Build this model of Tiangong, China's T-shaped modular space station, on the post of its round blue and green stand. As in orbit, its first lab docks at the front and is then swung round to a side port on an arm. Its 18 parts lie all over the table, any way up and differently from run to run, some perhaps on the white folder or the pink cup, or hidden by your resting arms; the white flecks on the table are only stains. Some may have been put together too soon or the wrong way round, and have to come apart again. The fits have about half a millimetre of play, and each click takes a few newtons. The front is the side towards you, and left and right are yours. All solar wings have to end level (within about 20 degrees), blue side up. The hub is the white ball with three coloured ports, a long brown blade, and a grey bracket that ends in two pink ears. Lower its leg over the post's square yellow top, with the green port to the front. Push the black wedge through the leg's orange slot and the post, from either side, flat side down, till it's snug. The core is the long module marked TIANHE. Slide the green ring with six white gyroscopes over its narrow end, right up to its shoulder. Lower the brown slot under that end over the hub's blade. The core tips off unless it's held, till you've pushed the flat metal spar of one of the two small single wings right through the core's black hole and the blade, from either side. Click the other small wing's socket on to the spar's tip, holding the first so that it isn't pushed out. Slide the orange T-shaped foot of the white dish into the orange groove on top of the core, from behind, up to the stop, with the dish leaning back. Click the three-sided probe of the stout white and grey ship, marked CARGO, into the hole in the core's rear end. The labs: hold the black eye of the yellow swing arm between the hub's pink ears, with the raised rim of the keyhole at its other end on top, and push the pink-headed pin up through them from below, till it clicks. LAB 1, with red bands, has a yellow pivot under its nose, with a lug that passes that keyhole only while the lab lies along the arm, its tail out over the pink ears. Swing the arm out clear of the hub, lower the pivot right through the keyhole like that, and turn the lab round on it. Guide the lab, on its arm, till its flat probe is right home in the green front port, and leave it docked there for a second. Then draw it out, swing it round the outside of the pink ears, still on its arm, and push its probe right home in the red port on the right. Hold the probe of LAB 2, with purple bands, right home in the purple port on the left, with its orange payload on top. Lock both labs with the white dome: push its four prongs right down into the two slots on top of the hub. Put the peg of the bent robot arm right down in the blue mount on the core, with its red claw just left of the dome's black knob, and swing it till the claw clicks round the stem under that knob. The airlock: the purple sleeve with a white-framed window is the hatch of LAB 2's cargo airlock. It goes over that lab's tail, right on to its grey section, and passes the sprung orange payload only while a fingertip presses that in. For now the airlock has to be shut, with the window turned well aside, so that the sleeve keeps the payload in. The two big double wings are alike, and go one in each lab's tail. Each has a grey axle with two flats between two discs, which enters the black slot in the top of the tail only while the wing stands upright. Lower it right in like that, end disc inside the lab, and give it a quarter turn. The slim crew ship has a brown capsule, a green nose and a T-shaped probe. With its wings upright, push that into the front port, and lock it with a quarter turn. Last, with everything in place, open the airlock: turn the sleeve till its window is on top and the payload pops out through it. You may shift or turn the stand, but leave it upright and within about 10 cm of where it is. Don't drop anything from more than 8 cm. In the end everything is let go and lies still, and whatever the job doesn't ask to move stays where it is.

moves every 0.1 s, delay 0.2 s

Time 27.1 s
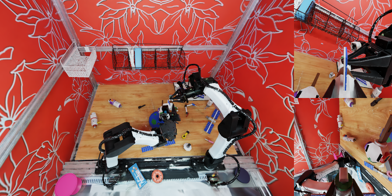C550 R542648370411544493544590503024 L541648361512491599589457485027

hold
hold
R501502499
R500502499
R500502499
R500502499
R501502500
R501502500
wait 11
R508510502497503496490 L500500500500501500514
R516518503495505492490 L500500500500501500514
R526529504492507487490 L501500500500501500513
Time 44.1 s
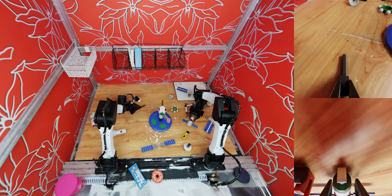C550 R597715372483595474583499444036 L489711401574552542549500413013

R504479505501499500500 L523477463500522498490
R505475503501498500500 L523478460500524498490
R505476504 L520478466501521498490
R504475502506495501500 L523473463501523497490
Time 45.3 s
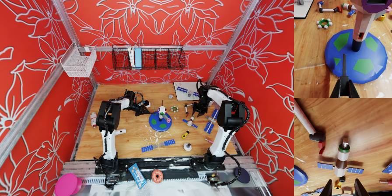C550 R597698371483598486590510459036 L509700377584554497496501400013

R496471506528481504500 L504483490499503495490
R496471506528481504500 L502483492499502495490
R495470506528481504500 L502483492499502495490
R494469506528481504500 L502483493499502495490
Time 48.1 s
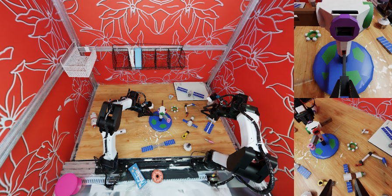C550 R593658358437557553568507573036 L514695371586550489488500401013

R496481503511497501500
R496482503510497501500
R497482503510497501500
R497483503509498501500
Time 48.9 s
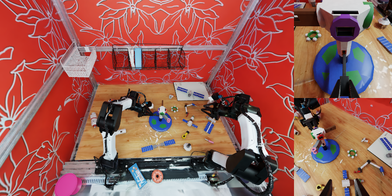C550 R591652358433550555564501577036 L514695371586550489488500401013

R501502502
R501503501
R501503501
R501503500
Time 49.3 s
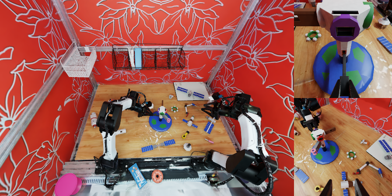C550 R591652358433549556564499577036 L514695371586550489488500401013

R500502500
hold
hold
L500500500498499501490
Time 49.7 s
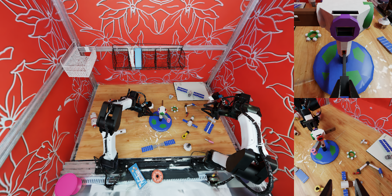C550 R591652359433549556564500577036 L514695371586550489488500401013

L500500500497499501490
L501500500497499501490
L501501499496499501490
L502502497496499501490
L502503496496500501490
L503503496496500501490
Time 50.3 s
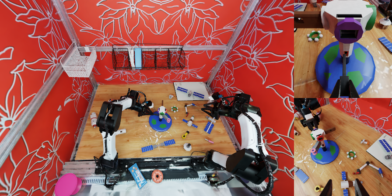C550 R591652359433549556564500577036 L514694372586551490488501401013

L504503496497500501490
L503504496497500501490
L503504496497500501490
L503504496497501501490
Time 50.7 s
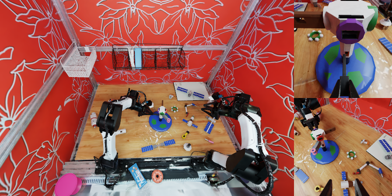C550 R591652359433549556564500577036 L514694373586551491489500401013

L503503496
L502503497
L501503496
L501503496
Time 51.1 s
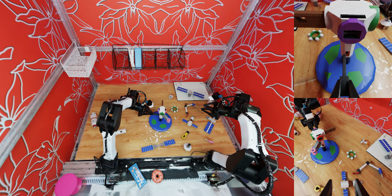C550 R591652359433550556564500577036 L514694373586551491489499401013

L501502497
L501501498
hold
hold
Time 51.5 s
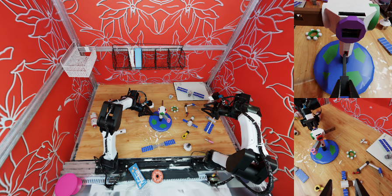C550 R591652359433550556564500577036 L514694372585551489489497401013

hold
L503500500
L506500500
L506500500501500499490
L508500501
L511500500
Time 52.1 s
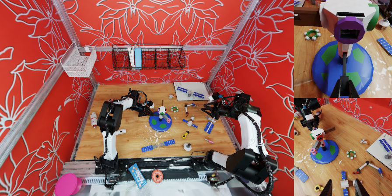C550 R591652359433550556564500577036 L515695371585551488489496401013

L500500500500500500490
hold
L500499500
hold
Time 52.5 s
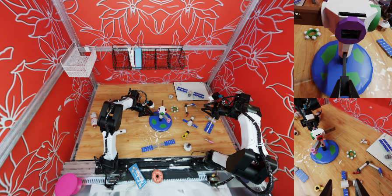C550 R591652359433550556564500577036 L515695371585551488490494401013

L500500500503501500490
L500500500505502499490
L500500500505502499490
L500500500504502499490
L503500500503501499490
L506500499
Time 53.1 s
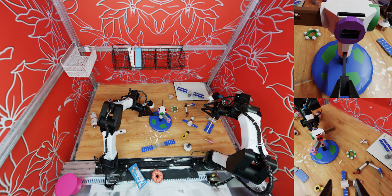C550 R591652359433550556564500577036 L515695371585551488489496401013

L506500499
L509500499
L512500498
L512500498
L500500500500500500490
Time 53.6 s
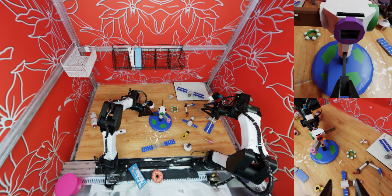C550 R591652359433550556564500577036 L515695371585551488489496401013

hold
L500500500
hold
L503500499501500497490
L505501499502500494490
L505501499505501496490
L505500499508501498490
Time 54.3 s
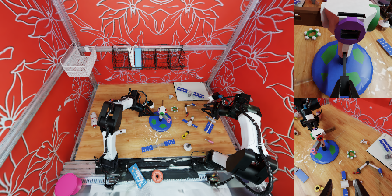C550 R591652359433550556564500577036 L515695371585551488489495401013

L505498499507501502490
L505497499506500506490
L503497500502500506490
L502498502498499506490
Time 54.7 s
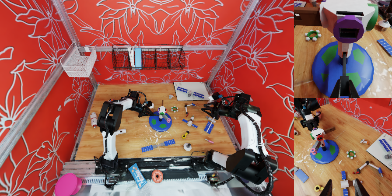C550 R591652359433550556564500577036 L515695371586550489489497401013

L502499502496499502490
L501501502496499497490
L502502502499500494490
L502502501501500492490
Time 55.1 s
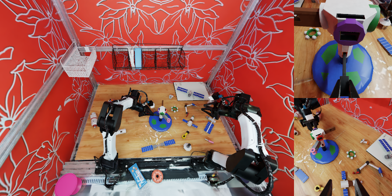C550 R591652359433550556564500577036 L515694371584554489489496401013

L503501500502500495490
L505500499503501498490
L505499499
L505500499
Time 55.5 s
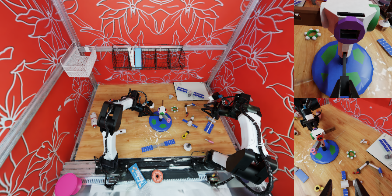C550 R591652359433550556564500577036 L515695371585551489490496401013

L505499499
L505499499
L505500499
L505500499
L505499499
L505499499
L507500499
L511500498
L511500498503501499490
L514500498503501499490
L517500498503502499490
L500500500500500500490
L500500500
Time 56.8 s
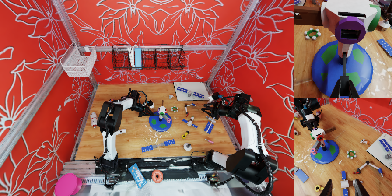C550 R591652358433550556564500577036 L515695371585551489490495401013

L500500499
hold
L501495498500501498490
L503491497500502496490
L504487496500502494490
L505482495500503493490
L505483495500503493490
L505483495500503493490
L506484496500502493490
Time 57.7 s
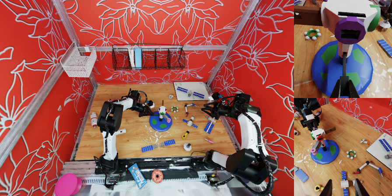C550 R591652358433550556564500577036 L515695371585551489490495401013

L508484496499502493490
L509484495499502494490
L509485495499501494490
L508485495498501494490
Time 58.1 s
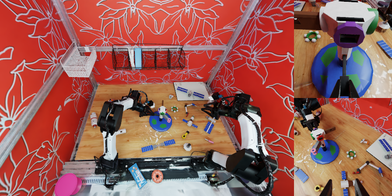C550 R591652358433550556564500577036 L516694371586550488489496401013

L507485495499501494490
L505485496499501494490
L505485496499502494490
L504485496499502494490
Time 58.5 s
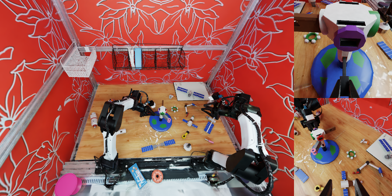C550 R591652358433550556564500577036 L517694371586550488489495401013

L505485496500502494490
L505486496500502494490
L504486496500502494490
L504486496500502495490
L504486496500502495490
L504487496500501495490
L503490497500501496490
L502493499501501496490
L501496500502501497490
L500498501502501498490
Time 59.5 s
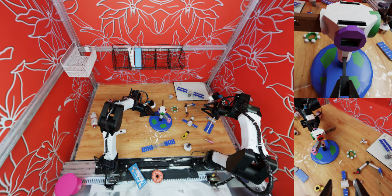C550 R591652358433550556564500577036 L517694371586550488490494401013

L499501502
L498503503503501499490
L497506504503501500490
L497506504
L497506504
L497506503
L500505502
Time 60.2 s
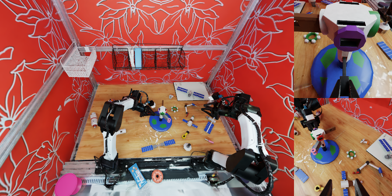C550 R591652358433550556564500577036 L517694371586550488489495401013

L502505501
L505505500
L507505499
L510505499
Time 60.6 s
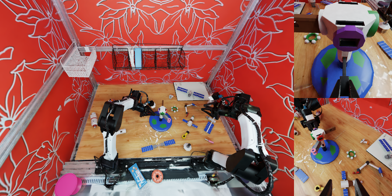C550 R591652358433550556564500577036 L517694371586550488489496401013

L513505499
L512505499
L512504499
L513504499
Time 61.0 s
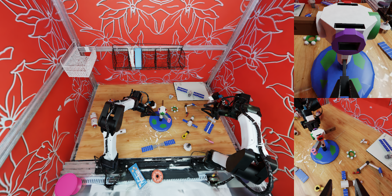C550 R591652358433550556564500577036 L519694371586550488488497401013

L512504499
L513504498
L514504498
L514504498
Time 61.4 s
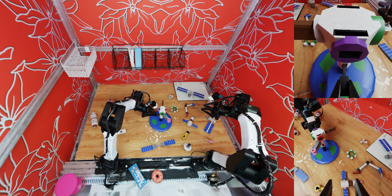C550 R591652358433550556564500577036 L521694371586550488489497401013

L511503499
L509503499
L507503499
L507503499
